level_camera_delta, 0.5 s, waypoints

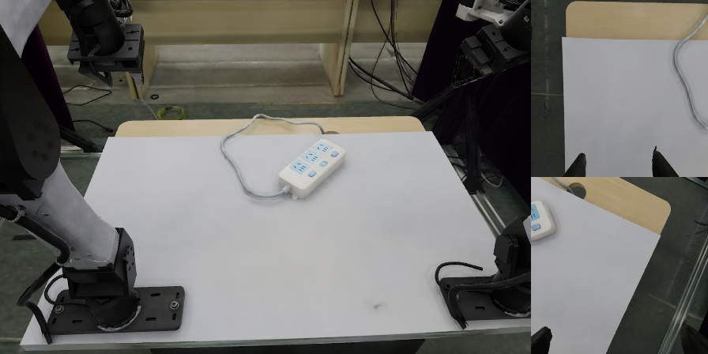R 369 315 590, -15 90 40, 89 -4 45, 92. L -233 317 563, -1 92 40, 100 -1 4, 46. Camera 562, 0 69 72, 100 -1 0

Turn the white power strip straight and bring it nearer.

R382576510501399488500 L571580516489482496499
